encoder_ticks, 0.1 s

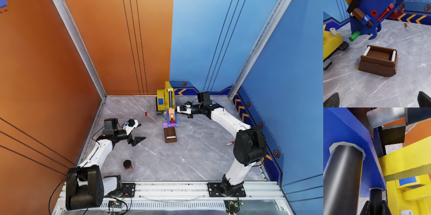R joints 17 102 81 -20 -50 -70, 400 -47 216, 24 87 -44, 85 4 53, 14. L joints 5 71 37 -12 66 44, 278 174 178, 36 -89 -29, -93 -38 0, 95. Camera -128 55 874, 65 0 -76, 0 -100 0
2246,3213,2964,1816,1483,1249,14,2105,2851,2471,1906,2804,2543,95

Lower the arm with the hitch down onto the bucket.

2252,3220,2937,1763,1481,1250,0,2105,2851,2471,1906,2804,2543,95
